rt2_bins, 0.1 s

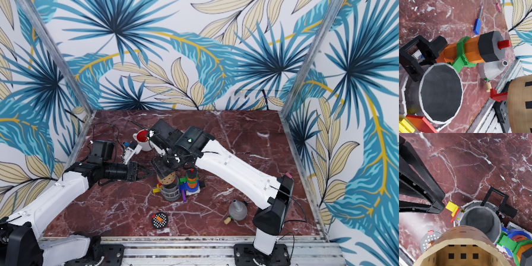R 231 41 275, 27 37 -89, 67 -74 -10, 65. L 245 115 183, 16 -86 -48, -31 -50 81, 23. Camera -109 -65 883, 62 -1 -78, 0 -100 1

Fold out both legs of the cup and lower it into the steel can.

0 128 128 121 127 129 128 116 128 128 128 128 128 128 191
